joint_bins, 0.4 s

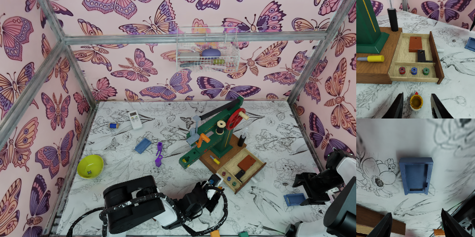R joints -37 83 50 -66 -11 49, 172 -387 69, -1 26 -97, -100 -7 0, 64. L joints -69 107 30 56 -16 -8, 205 -77 67, 59 -72 -35, -76 -65 4, 38. Camera -108 70 880, 64 1 -77, 0 -100 -2

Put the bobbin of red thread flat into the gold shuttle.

128 128 128 128 128 128 179 130 118 162 54 123 106 81
